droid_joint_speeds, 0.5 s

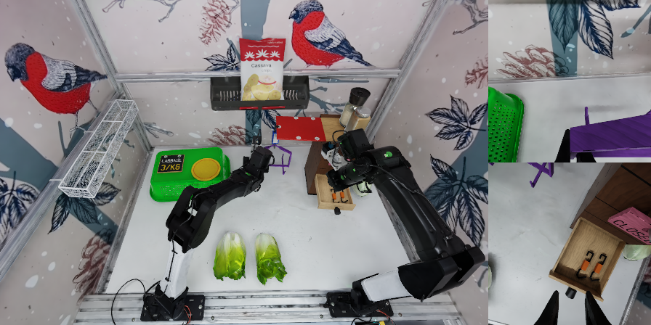R joints 15 83 95 -76 4 -9, 317 -238 267, 43 3 -90, 36 -92 14, 27. L joints -37 120 91 1 -30 -15, 522 13 173, 91 -6 -41, -7 -100 0, 5. Camera -130 67 884, 66 0 -75, -2 -100 -1

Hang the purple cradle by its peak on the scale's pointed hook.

[0.00, 0.00, 0.00, 0.00, 0.00, 0.00, 0.71, 0.00, 0.00, -0.05, 0.05, 0.00, 0.00, 1.00]
